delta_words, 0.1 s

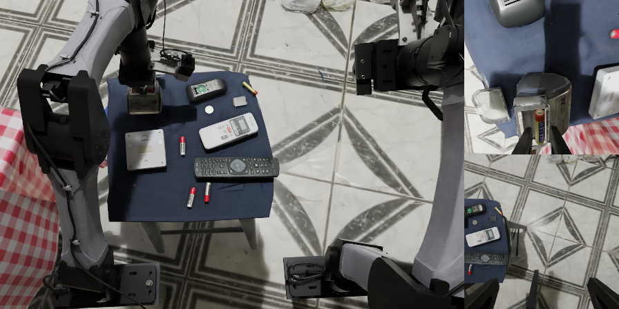R 227 505 330, -3 86 50, 100 -1 8, 92. L -204 743 444, -8 99 -8, 3 -7 -100, 20. Camera 814, -1 93 36, 100 1 0

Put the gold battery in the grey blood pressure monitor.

R right 0 L right 15 up 44 away 4 tipaway 5 cw 3 tipright 1 close 1
